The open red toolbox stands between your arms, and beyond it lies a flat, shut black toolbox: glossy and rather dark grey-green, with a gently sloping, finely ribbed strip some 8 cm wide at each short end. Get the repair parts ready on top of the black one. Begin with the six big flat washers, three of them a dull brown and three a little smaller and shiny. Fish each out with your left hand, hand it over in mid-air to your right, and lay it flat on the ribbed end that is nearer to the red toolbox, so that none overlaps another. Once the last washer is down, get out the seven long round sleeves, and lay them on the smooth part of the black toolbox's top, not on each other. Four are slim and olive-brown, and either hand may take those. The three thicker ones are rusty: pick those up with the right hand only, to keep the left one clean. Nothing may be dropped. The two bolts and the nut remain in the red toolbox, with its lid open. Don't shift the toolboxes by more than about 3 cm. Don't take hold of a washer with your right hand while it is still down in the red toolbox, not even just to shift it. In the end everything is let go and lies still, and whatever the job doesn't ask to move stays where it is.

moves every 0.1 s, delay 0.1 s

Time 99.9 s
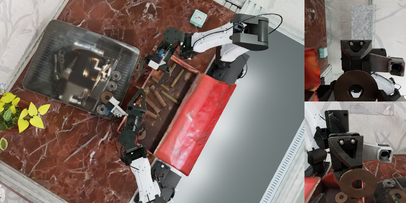C584 R491764293449502414414501551073 L488765288525500597500400500051

L500503500
L500503500
hold
hold
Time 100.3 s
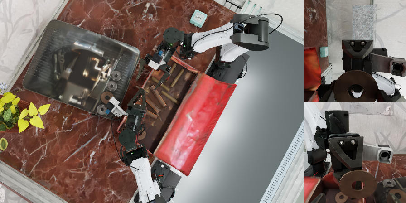C584 R491764293449502414414501551073 L488766288525501597499400501051

R497500496
R495500494
R493500492
R492500494
R490499495
R489498494
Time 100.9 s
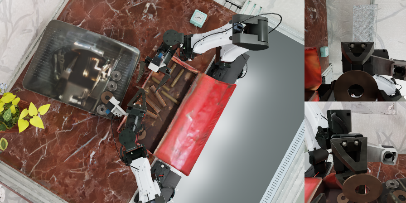C584 R491765290450502413413502550073 L488766289525501597499400501051

R488497493
R488497492
R490497495
R491496498
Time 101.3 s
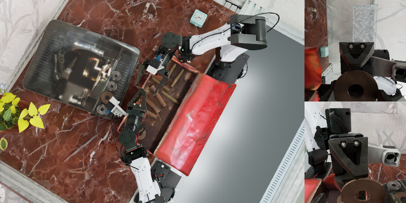C584 R490765288450503413413502550073 L488766289525501597499400501051

R492496500
R492496500
R493496500
R493496500
